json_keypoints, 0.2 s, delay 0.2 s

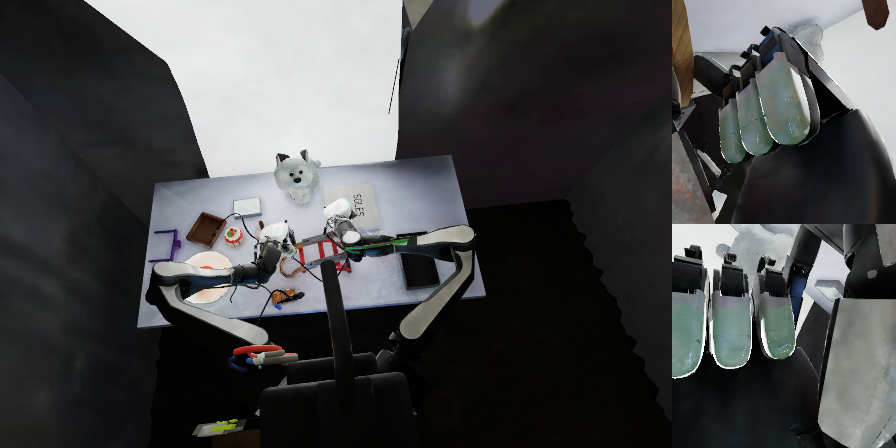R 420 -53 119, -4 32 -95, -99 -15 -1, 20, tips 30 88 67, 35 44 75, 15 70 -3, 30 67 -19, 44 66 -31. L 404 105 66, 3 -49 -87, 99 14 -4, 11, tips 9 -91 84, 7 -54 87, 16 -80 19, 36 -79 13, 54 -79 7. Camera -182 -5 1281, 48 -3 -88, -9 -100 -1
{"right": {"points": [424.4, -91.0, 232.9, 439.4, -49.8, 119.5, 400.1, -55.7, 119.1], "thumb": [30.2, 88.3, 67.4], "index": [35.0, 44.3, 74.6], "middle": [14.7, 69.7, -3.3], "ring": [29.8, 66.9, -18.7], "little": [44.0, 66.2, -31.4]}, "left": {"points": [400.4, 164.3, 170.3, 419.6, 107.4, 65.3, 389.0, 103.2, 66.5], "thumb": [9.0, -91.3, 83.5], "index": [6.9, -53.7, 86.6], "middle": [16.0, -79.5, 19.4], "ring": [36.0, -78.9, 13.2], "little": [54.0, -79.5, 7.3]}}

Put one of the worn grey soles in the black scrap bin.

{"right": {"points": [424.7, -120.7, 238.9, 431.0, -81.3, 125.2, 411.2, -83.5, 125.1], "thumb": [30.1, 89.2, 67.7]}, "left": {"points": [400.6, 162.9, 169.0, 413.6, 104.4, 64.5, 393.8, 101.7, 65.5]}}
